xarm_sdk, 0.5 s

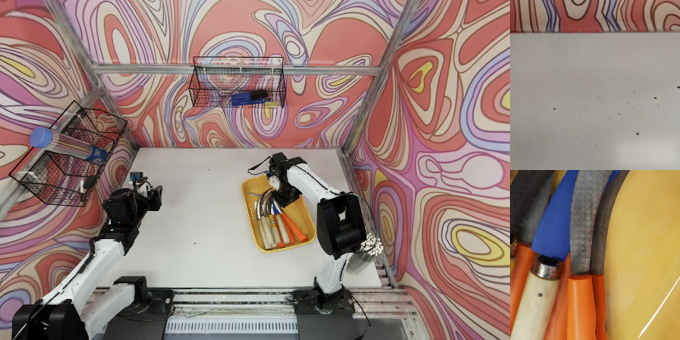R 329 -197 114, 8 -7 -99, 53 -84 10, 28. L 336 305 200, 93 -2 -36, -1 -100 0, 50. Camera -139 -72 883, 64 0 -77, 0 -100 0
right.set_servo_cartesian([328.9, -197.0, 114.3, 174.1, -1.7, 32.3])
right.set_gripper_position(254)
left.set_servo_cartesian([336.4, 304.8, 199.9, 179.4, -68.8, -0.3])
left.set_gripper_position(459)

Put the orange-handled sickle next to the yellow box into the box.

right.set_servo_cartesian([318.0, -201.2, 149.8, 174.3, 0.8, 32.3])
right.set_gripper_position(272)
left.set_servo_cartesian([336.5, 304.7, 200.1, 179.5, -68.9, -0.4])
left.set_gripper_position(463)
